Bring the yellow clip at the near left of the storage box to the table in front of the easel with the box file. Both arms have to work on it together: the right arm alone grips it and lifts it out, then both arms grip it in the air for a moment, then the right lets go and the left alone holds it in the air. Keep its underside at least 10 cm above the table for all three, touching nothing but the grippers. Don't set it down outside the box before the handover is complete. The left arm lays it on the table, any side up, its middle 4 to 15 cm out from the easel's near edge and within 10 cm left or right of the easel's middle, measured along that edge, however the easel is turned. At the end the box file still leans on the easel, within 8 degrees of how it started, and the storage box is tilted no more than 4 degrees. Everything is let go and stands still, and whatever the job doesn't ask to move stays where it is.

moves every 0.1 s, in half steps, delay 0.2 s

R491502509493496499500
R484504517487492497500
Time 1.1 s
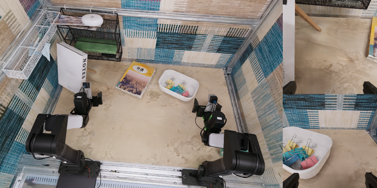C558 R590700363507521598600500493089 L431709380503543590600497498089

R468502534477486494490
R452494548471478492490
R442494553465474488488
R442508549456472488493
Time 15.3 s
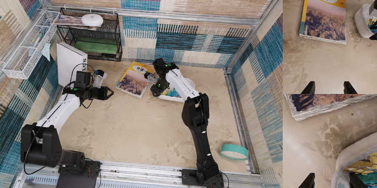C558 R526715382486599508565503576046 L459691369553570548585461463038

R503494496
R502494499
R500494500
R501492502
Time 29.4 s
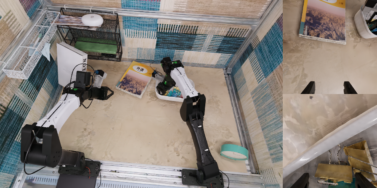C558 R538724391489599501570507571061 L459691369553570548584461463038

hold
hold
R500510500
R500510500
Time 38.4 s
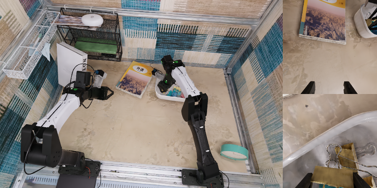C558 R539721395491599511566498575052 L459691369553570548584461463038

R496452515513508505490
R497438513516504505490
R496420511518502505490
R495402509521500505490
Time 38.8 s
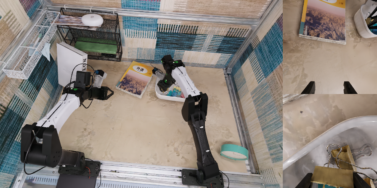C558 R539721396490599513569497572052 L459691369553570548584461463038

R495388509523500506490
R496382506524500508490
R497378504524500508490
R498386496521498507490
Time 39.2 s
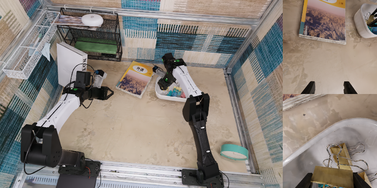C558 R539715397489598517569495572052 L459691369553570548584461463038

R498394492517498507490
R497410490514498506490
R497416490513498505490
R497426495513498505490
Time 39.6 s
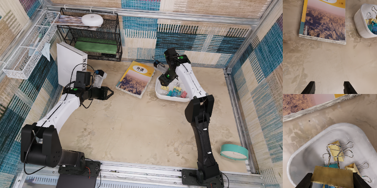C558 R538704397486596523570493571052 L459691369553570548584461463038

R496430497515500504490
R496432500515500504490
R496436502515500504490
R496442502513498505490
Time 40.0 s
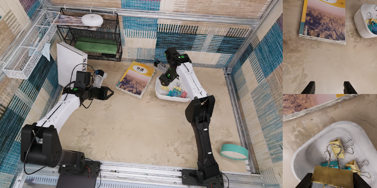C558 R539702396486596523569493572052 L459691369553570548584461463038

R496446502513498505490
R496448502513500503490
R496464502510500502490
R496488502
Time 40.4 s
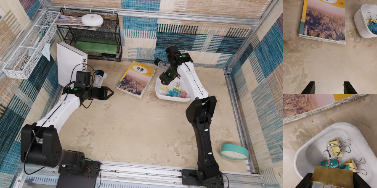C558 R539698396485595526570492571052 L459691369553570548584461463038

R496508502
R497514504
R499514503
R499510503
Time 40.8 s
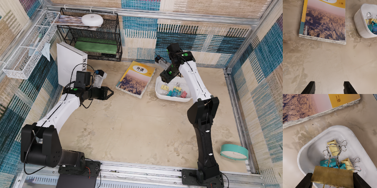C558 R538693396484594529570490571052 L459691369553570548584461463038

R499510503
R501510502
R503508501
R503508501
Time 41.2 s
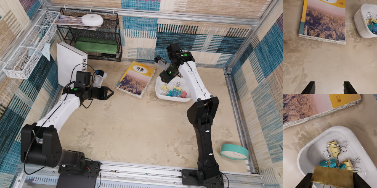C558 R538693396484594530569490571052 L459691369553570548584461463038

R503508501
R503508501
R503508501
R503508501
R500508500
R500506500
R500506500
R500506500
R500506500
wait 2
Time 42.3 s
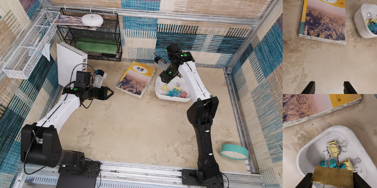C558 R538694396484594529569489571052 L459691369553570548584461463038

hold
R491486495504496503490 L507498496497502499500
R480474492505494506490 L512494492495506498500
R466464486510488511490 L521488488490510494500
R453446481514486515490 L531482482485516492500
R443432475520482519490 L539480476481520489500
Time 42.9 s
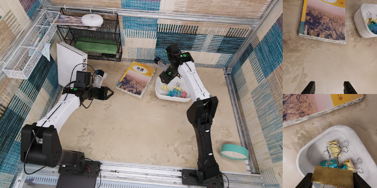C558 R537696395484595528569490572052 L460691369553570547584461463038

R437412476527480522490 L543480470479522488500
R433410473529476526490 L542484464477522489500
R430414472529476526490 L541484462477522489500
R429428466525474528490 L541484462475522490500
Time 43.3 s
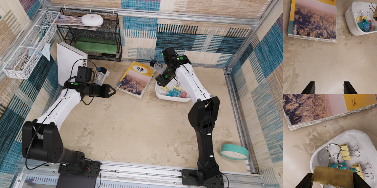C558 R531695390478593529564492576052 L464687368559571539580455460038

R430436461525472528490 L541484462474522488500
R430442454523472529490 L543486465474524488500
R430442452525472528490 L542490468474524488500
R433442451525470528490 L543490470476524487500
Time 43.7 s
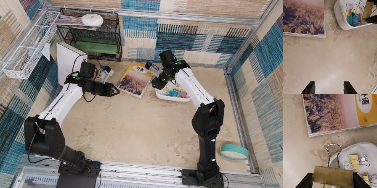C558 R522691384467589531556492582052 L470684365566571527574448457038

R434444448526470530490 L541490471476522487500
R439450445523470529490 L541488471476522487500
R443454443521472530490 L542488472475522486500
R446454444521472530490 L542488472473522486500
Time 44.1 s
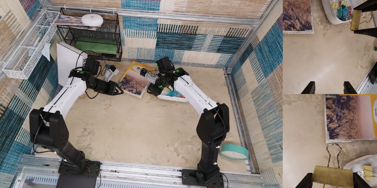C558 R514691374456585530546493588052 L475683364571569513567440456038

R452456448520474528490 L538488472474522488500
R462452463520480523490 L530490474479518490500
R468452471520482522490 L527490473479516490500
R473454473517484521490 L524490472482514491500
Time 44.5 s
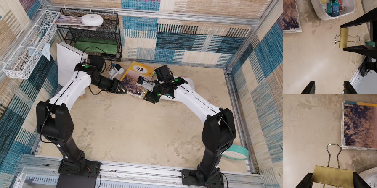C558 R508692365447580527537493593052 L481681364575567501560433456038

R477458471516486519490 L524490477482514491500
R478458473513486518490 L522492476482512491500
R479456475512486516490 L518494478485510492500
R480456478512488516490 L516494479486510494500
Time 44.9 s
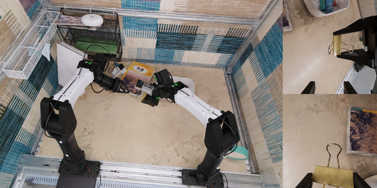C558 R505693361442577527533492594052 L484680363576564494556430456038

R483460475512488514490 L515494481488510493500
R485462474512488514490 L516492483488508493500
R485460478512488514490 L513496482488508495500
R488458484512490514490 L511496481489506496500
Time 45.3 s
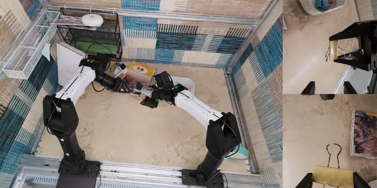C558 R504693358439575526530492595052 L485680362577563489553427457038

R488456488511492513490 L510496484491506495500
R490458489511494513490 L508496485491504495500
R490458489510494511490 L508496485491504495500
R491458491510494511490 L508496485491504495500
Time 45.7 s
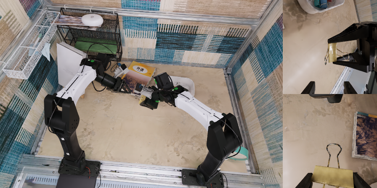C558 R503693357438574525529492595051 L486680362577562488552427457038

R491458491510494511490 L507498488492502497500
R492464493509494509490 L505498491
R495478494505496506490 L502498495
R496496497
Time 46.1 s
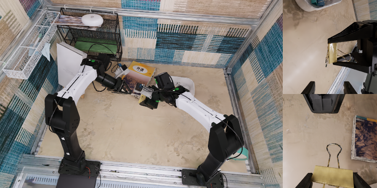C558 R503689357436572527528490595051 L487680360578561485551425458038

R499506498
R500508500
R500506500
R500506500
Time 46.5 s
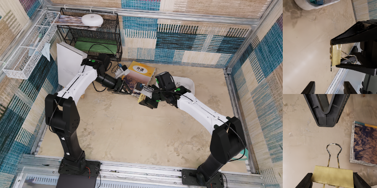C558 R502687356433570527527488596051 L487679360578560484550424459038

R500506500
R501506502
R501506502
R501506502
R501506502
R501506502
R501506502
R501506502
R501506502
R501506502
R501504502
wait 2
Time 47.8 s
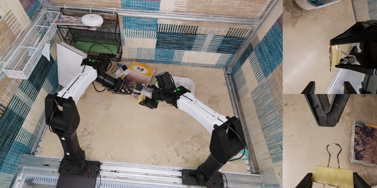C558 R502687356434570527527489596051 L487679360578560484550424460038

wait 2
L513510500499502498492
L526520498498502496492
L532526497496502496500
L530532497494502496493
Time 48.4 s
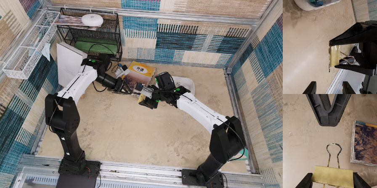C558 R502687356434570527526489596051 L488679360578560484550424459033

L525530497492500497493
L521528498492500497500
L518526496493500499500
L518526496495500498500
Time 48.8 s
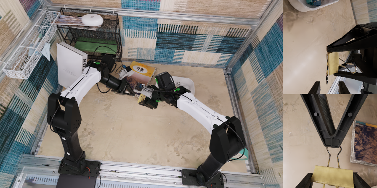C558 R502687356434570527526489596051 L492682360579559483549424458025

L515526495493498499500
L513524496493498499500
L509518496
L507516496
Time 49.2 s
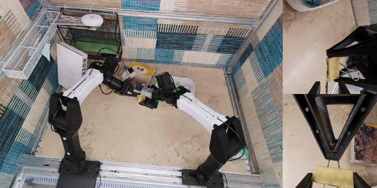C558 R502687356434570527526489596051 L495684359579559483549423458025

L504516496496500500491
L504514494496500500491
L502514495496500500495
L499514494
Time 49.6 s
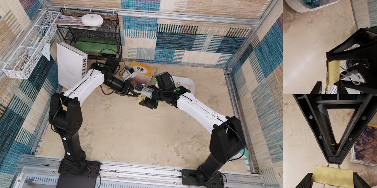C558 R502688356434570527526489596051 L496684360579559483549423459018

L499514494
L499514494
L500510496496500500484
L501504497497500499484
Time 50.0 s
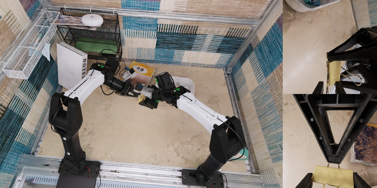C558 R502688356434570527527489596051 L496685359579559483549423459016

L502502499499502498495
hold
hold
hold
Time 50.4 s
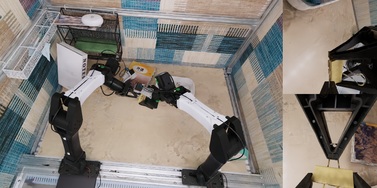C558 R502688356434570526527489596051 L496686359579559483549423460002

hold
R498496501
R498496501
R498496501
R498496501
R498496501
R498496501
R498496501
R498496501
R498496501
R498496501
R498496501
R498496501
R498496501
R497496499
R497496499
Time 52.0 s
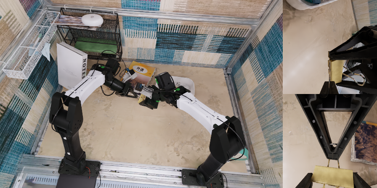C558 R502688356434571526527489596051 L496686359579558482548422460002

R498496501
R498496501
R498496501
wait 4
R498498501501498502526
R498498501501498502526
R500500500500500500518
R505508493 L499502503
R507510492494502496500 L498504505
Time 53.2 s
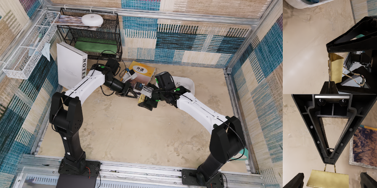C558 R501686357432568527526487596076 L496686358580557481547421461002

R508510494494502496500 L498502505
R517502489494502496500 L482504504508500507499
R524492486494502496500 L465506506513502513499
R535474480 L436510507520506523499
R547456477 L411510509527508531499
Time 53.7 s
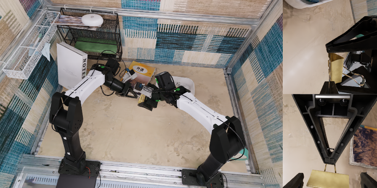C558 R502687356433569527526488596076 L496686358579558481547422460002

R540456478 L417504508526508530499
R540462482500498496500 L411504501529510532499
R539476488497498490500 L409500496532514533499
R535486489496498488500 L418494496530512530499
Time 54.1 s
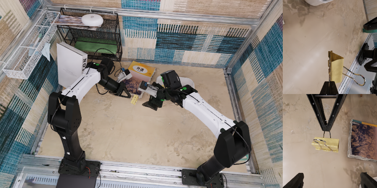C558 R508682355434569528527488595076 L486689360572568484554431452002

R539498498494498483500 L408498499529512532499
R543510506492498475500 L403504497531512536499
R538516510492498475500 L413504496525510532499
R541536515489500470491 L408506494526510534499
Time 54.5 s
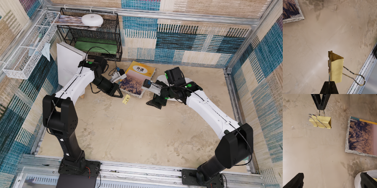C558 R512678355436572527526487596076 L475689361562578490558446440002

R547554515487500464491 L403508492528512538499
R545550514488502466495 L411510492523510533499
R548546516489502465495 L405510493525510537499
R551544517489502463495 L403510497528512538499
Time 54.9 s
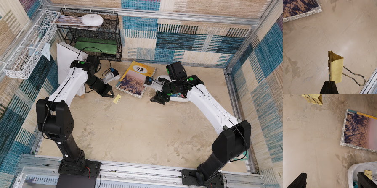C558 R517678359444579526524486596068 L463689362551586498561462430002

R546542515489502468500 L411510497523510533499
R546546515489502468495 L407512501528510535499
R547550510487500469495 L404516505531512536499
R541546511488500470500 L412516503528510533499
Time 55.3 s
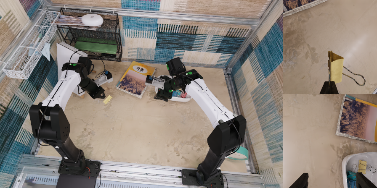C558 R522681363454585525523484596062 L451691362539592506561479424002

R541546511488500472495 L408516508528510535499
R540548509489500474495 L405520511531512536499
R537546506490500476500 L412522508528510533499
R538548508490502476500 L410520511531510536499
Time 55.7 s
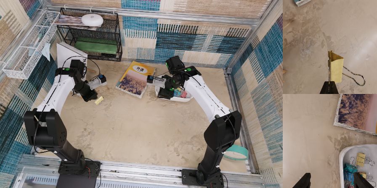C558 R526685366463590523521484596056 L440694362528595515559496419002

R538548510490502476500 L407520515534512537499
R536544509491500478500 L413516514530510534499
R538546510491500478492 L408516517533510535499
R538546510490500476492 L405516520535510539499
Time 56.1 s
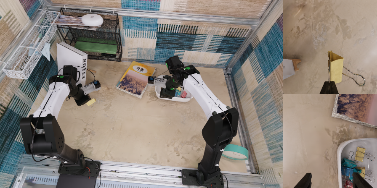C558 R530689368470593522520484597054 L428699361517595525553512416002

R535544507489500478495 L412514517531508536499
R536546509488500477495 L409512518534510537499
R538548508488500477495 L404510523537510538499
R535544507489500478500 L411510519533508535499
